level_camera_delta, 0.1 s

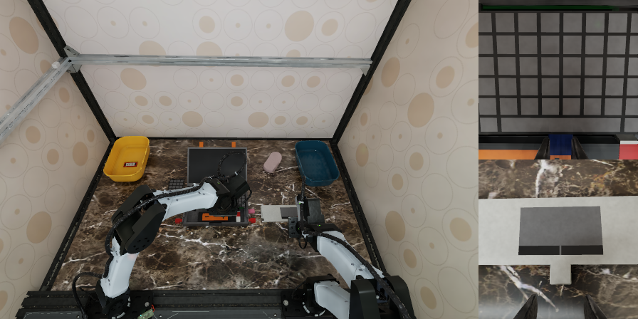R 234 828 382, -2 86 51, 100 1 2, 40. L -43 838 447, -1 95 33, 100 0 2, 18. Camera 875, 2 76 65, 100 -2 0

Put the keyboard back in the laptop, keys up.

R500500500500500500501 L502508514502500499485
